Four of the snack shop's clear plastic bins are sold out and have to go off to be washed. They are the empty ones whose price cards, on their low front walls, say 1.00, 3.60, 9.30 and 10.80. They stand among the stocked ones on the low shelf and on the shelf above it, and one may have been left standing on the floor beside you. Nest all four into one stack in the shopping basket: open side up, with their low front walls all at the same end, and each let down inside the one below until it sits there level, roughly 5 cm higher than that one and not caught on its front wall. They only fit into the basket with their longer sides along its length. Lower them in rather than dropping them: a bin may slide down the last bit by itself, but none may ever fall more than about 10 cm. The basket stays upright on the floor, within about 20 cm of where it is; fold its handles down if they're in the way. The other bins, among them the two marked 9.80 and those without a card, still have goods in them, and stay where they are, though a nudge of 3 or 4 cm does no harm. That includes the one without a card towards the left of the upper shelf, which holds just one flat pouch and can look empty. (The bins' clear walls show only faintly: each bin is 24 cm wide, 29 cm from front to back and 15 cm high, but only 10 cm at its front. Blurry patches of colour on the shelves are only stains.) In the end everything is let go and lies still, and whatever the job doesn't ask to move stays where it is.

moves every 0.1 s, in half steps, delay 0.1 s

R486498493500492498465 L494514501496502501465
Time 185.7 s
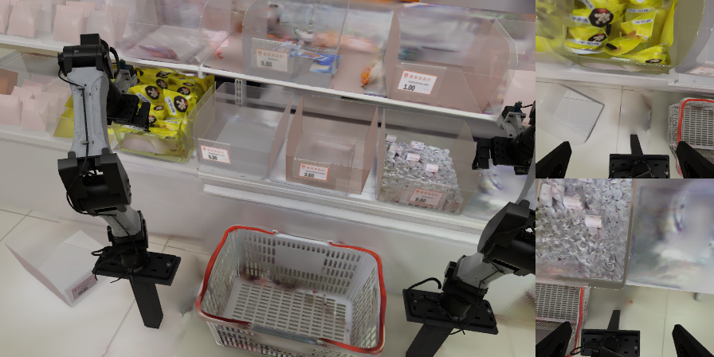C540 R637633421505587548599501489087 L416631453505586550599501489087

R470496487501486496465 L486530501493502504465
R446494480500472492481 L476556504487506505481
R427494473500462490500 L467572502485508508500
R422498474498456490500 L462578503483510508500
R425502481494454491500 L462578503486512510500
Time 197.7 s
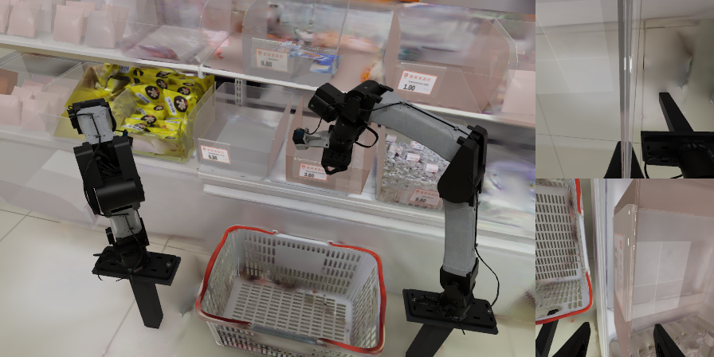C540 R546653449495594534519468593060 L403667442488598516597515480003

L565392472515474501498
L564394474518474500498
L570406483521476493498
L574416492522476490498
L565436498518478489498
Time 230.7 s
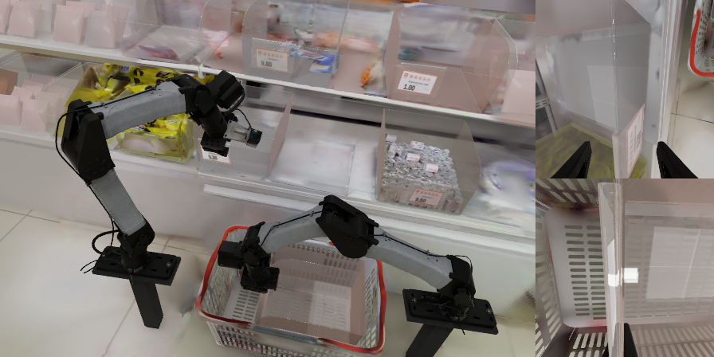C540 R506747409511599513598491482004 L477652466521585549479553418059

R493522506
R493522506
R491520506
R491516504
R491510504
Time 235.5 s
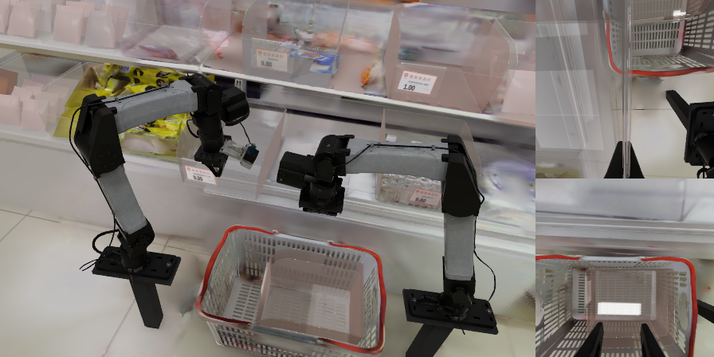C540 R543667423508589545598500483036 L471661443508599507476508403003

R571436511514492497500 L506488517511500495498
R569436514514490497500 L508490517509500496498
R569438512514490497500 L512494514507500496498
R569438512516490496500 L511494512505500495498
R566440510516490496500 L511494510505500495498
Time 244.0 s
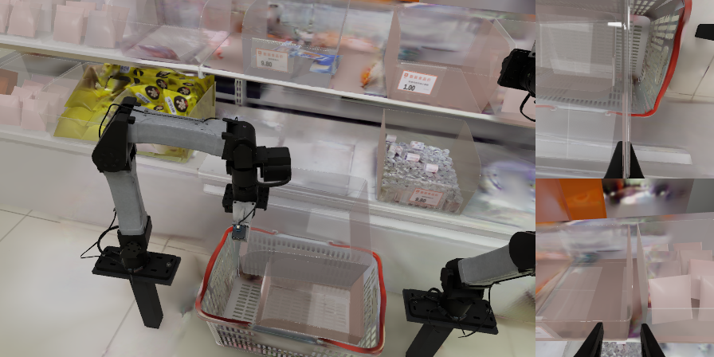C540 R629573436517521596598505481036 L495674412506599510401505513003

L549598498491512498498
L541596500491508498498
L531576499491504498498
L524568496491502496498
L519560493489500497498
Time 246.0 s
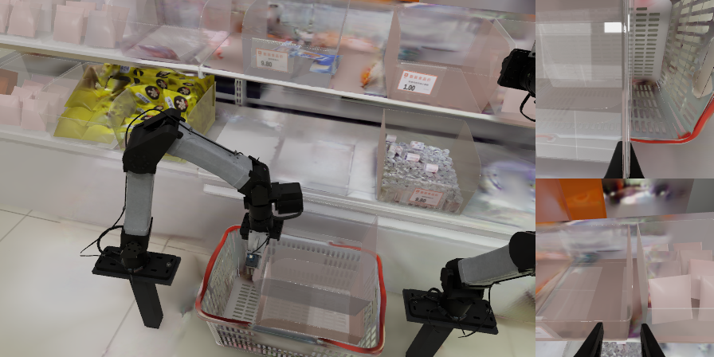C540 R629573436517521596598505481036 L503700415508599509402506520003

L495508487492498502498
L500502492
L503500495
hold
hold
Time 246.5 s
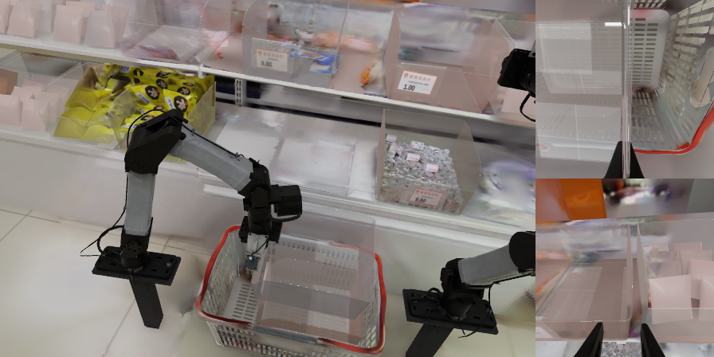C540 R629573436517521596598505481036 L503701413508600506402507519003

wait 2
L504510499
L508522500
L506534501
L504538501
L500528500
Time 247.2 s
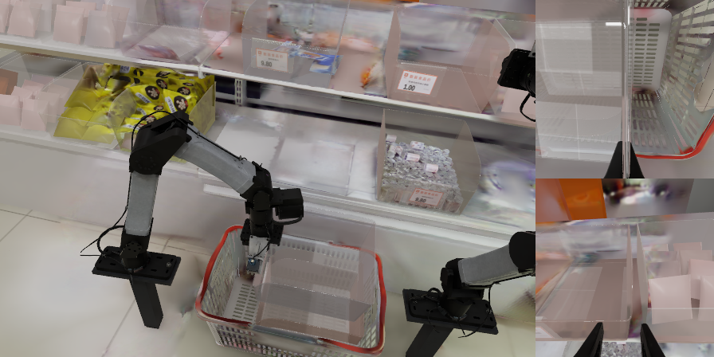C540 R629573436517521596598505481036 L504706413507600506402506519003

L498524500
L500520500
L500522502
L500524500
L498524500
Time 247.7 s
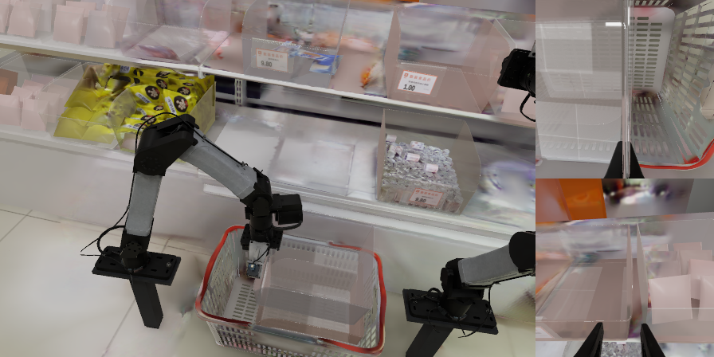C540 R629573436517521596598505481036 L504709413508600506402507519003

L498522500
L496518501
L498512500
L498506500
L498504500
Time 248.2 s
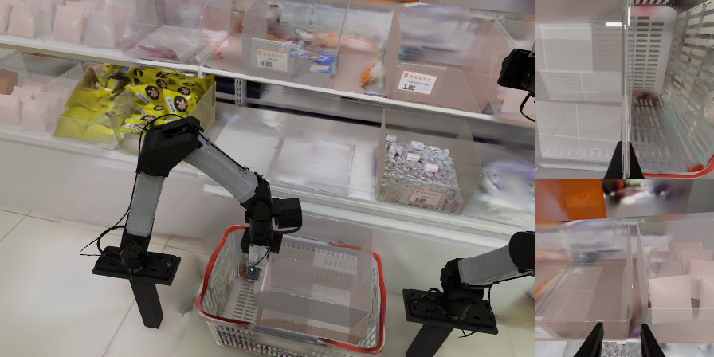C540 R629573436517521596598505481036 L504712413508600506402507519003

L496504501
L496504501
L494504501
L494502501
L496502501
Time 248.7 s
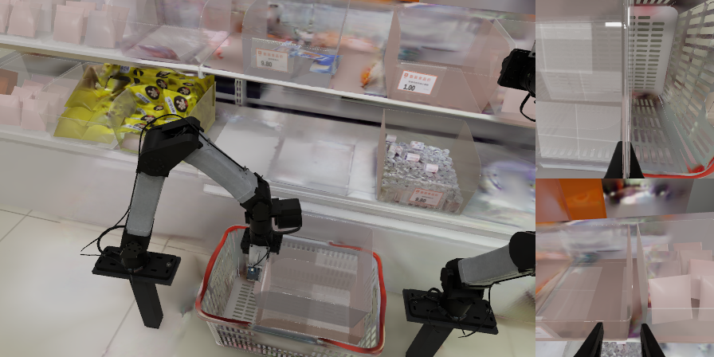C540 R629573436517521596598505481036 L504712413508600506402507519003

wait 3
L499502494
L497506488
L495506481
L493506473
L496506474
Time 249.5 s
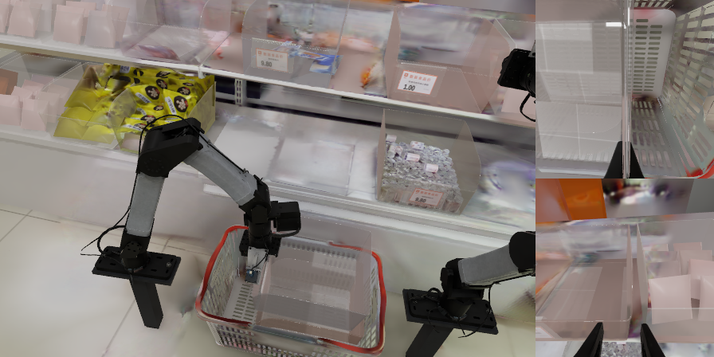C540 R629573436517521596598505481036 L503714410507600505402506519003

L497504478
L501510489
L502518493
L506524499
L511530501498502500498
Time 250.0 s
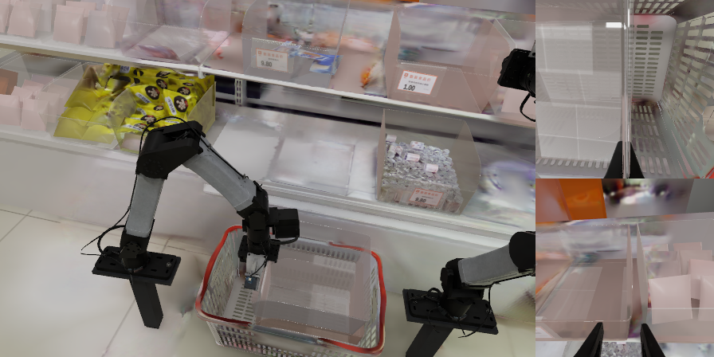C540 R629573436517521596598505481036 L503716409508599506402507518003

L519526502492502502498
L528522504488502503498
L535514500484504502498
L543504500482504500498
L539500501483504498498
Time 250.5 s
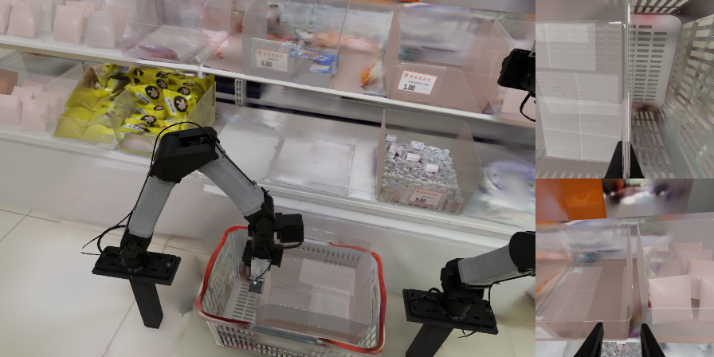C540 R629573436517521596598505481036 L507722410505600501402505517003

L533500500483504498498
L521508501485504499498
L518516500487502497498
L515524501488502495498
L511530501490502494498
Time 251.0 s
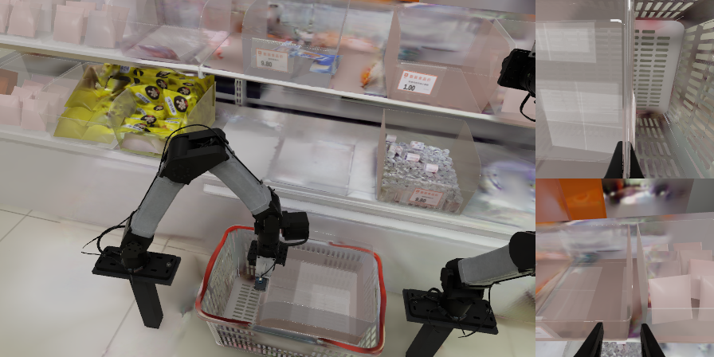C540 R629573436517521596598505481036 L507726411503600495401503517003

L507536502492502492498
L502540501494502493498
L502534501494502493498
L501526504495502495498
L499520504495502495498
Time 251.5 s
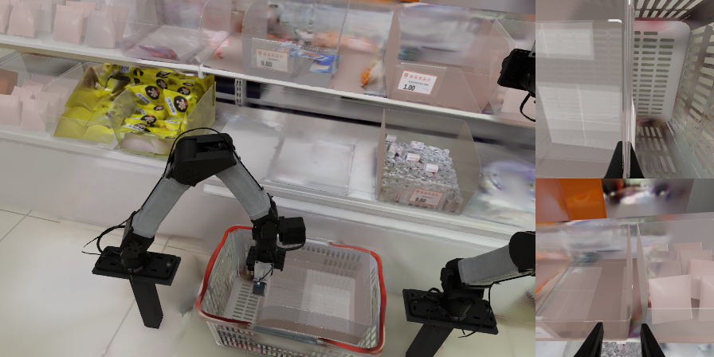C540 R629573436517521596598505481036 L507732411504600494402506517003

L499518502
L497518503
L497518503
L497520503
L497520505
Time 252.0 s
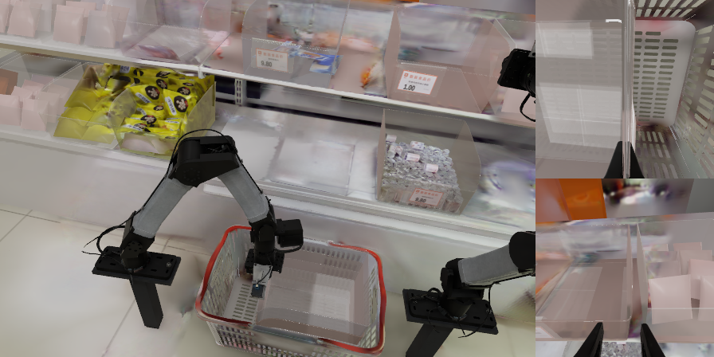C540 R629573436517521596598505481036 L506735411506600493402507517003

L497516505
L497510505
L497504505
L497504505
L497502505
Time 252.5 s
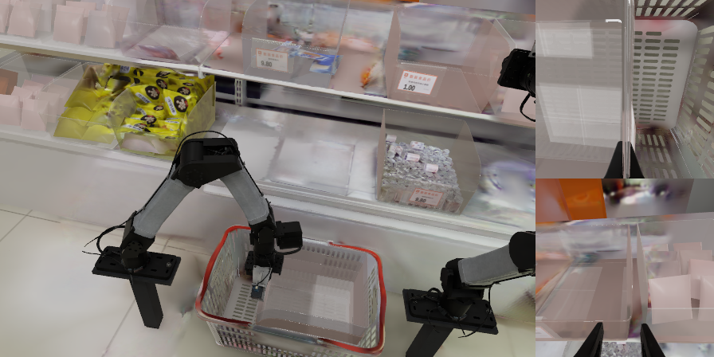C540 R629573436517521596598505481036 L506737411506599492402507517003

L497502505
L499502504
L499502502
hold
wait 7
R506504517500500500494 L499502502502500500540
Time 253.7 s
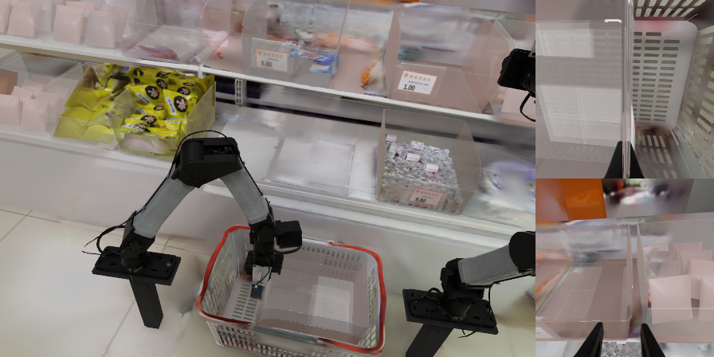C540 R629573436517521596598505481036 L506737411506599491402508517003

R510510533500500500494 L499500502502500500540
R518518557500500500494 L489500499501500504529
R519520576502500500500 L469500489499498515500
R518516588 L462486489498498517500
R513510596503494497500 L461470491498498517500
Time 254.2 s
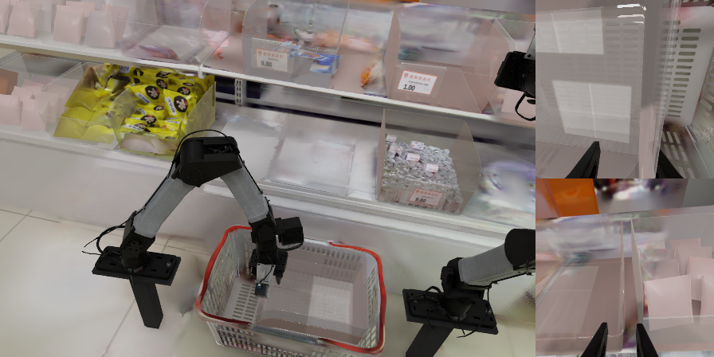C540 R633578445521524595597506477028 L511736413514599492403515518044

R514502589505494497494 L463442493499498515500
R512498582507494496494 L467418490499498513500
R510498557505494497474 L463406493499498513516
R512494530505494497477 L457408494499496515516
R510500516501496498492 L447414501498492519509
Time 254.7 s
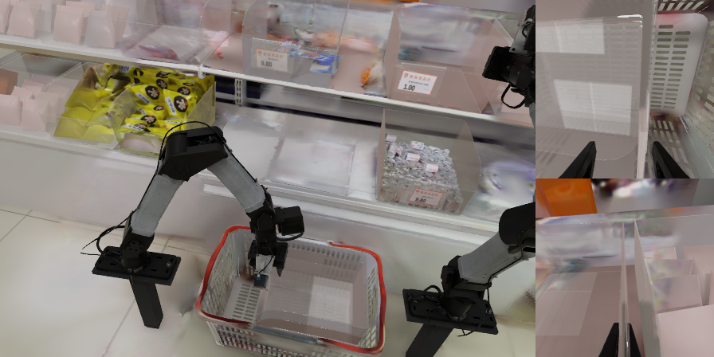C540 R635580459518523596598507480003 L510722413515599492403517518059

R510502514 L438418507498486519500
R502496510499500496500 L428420518499480521500
R496492507495500497500 L423422521498476519500
R483488498493500498498 L419426524498474519500
R475484483491500498498 L416430525500472518500
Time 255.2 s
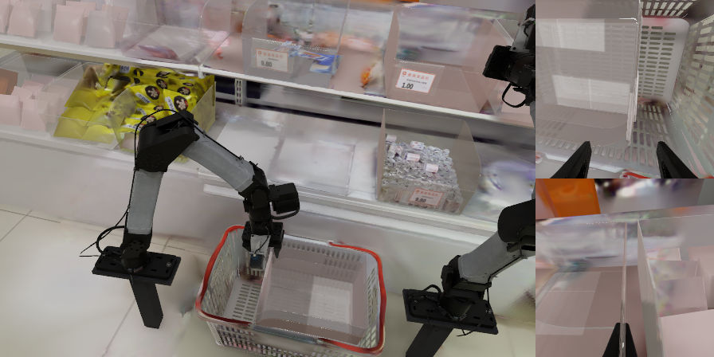C540 R635580460518524595598507480003 L505706417516598494402517511059

R468490463493498498497 L411434524501470520500
R464494447495494497498 L407438525501468520500
R462496437497488497497 L405442523499466521500
R462496429497480497498 L403444524498464519500
R465496434499472496498 L402444522498464519500
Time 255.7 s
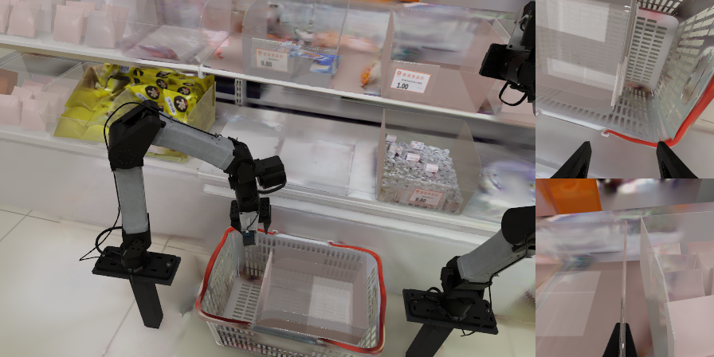C540 R630579451517527595598506480003 L495691426518598498402517492059

R466496445499466496498 L402446520500464516500
R466498461501458498498 L400446519500464516500
R464498472503454497498 L401448518499464515500
R460500481507448496498 L401450518499464513500
R455500484509444496498 L403450516499464513500
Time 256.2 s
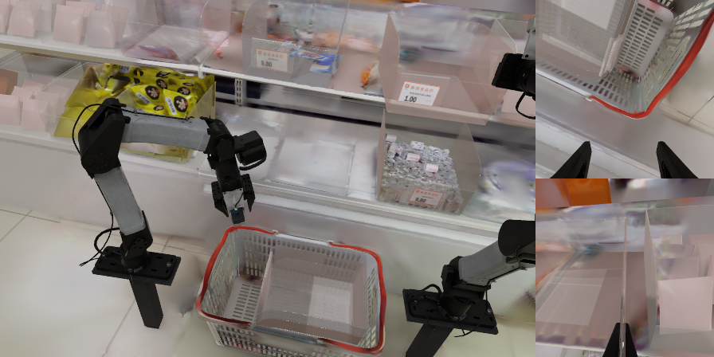C540 R631580444508528596599507490003 L484680432519598504405520475059

R450500490509440496498 L405448515500464510500
R445498493510438498498 L406446513500464508500
R441484488516444498498 L408444512501462506500
R442472481521450501498 L410444512501462506500
R444462475524460504498 L409446508501462506500
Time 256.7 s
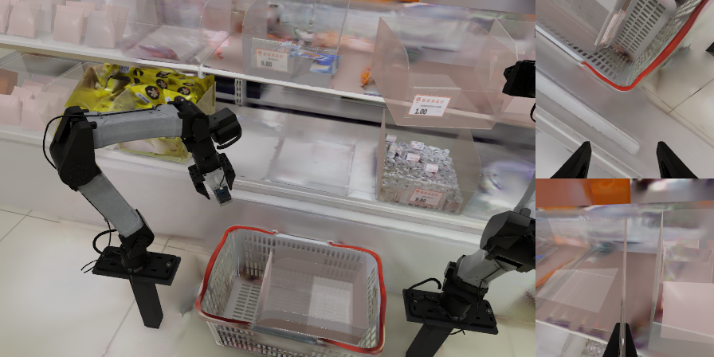C540 R630580443491523597599507508003 L470669439522597513413525457059

R445452470524468506498 L411446505501462504500
R451452477523474509498 L410446504502462501500
R456452482520478507497 L412448501504462501500
R462452487518480508497 L413448499504462501500
R469450489518482508498 L419454495504464501500
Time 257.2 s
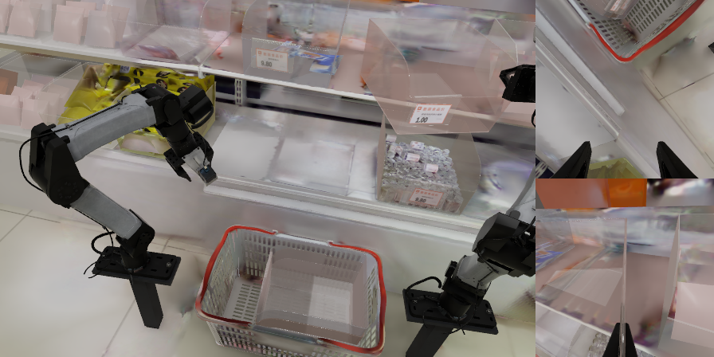C540 R627581440483520596598507516003 L455656444523594526429535439060

R471450491518484508498 L436468491500472502500
R471450491518486506498 L445476487499476502500
R471452491518486506498 L451480485499480502500
R475452492517488502498 L455480486499480502500
R482454492518490500498 L461482485500482500500
